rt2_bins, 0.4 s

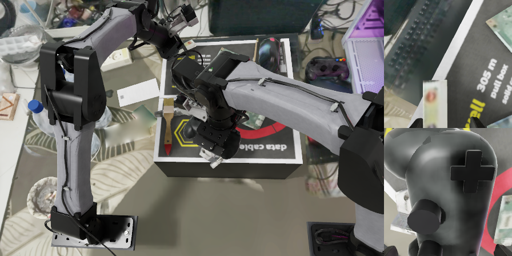R 234 -5 70, -2 -2 -100, 87 -49 -1, 92. L 528 113 19, 22 -52 -82, -89 -46 6, 45. Camera 1 -4 701, 36 11 -93, 4 -99 -10

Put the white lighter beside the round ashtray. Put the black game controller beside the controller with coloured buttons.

0 124 123 114 123 132 128 0 127 125 121 129 131 126 133
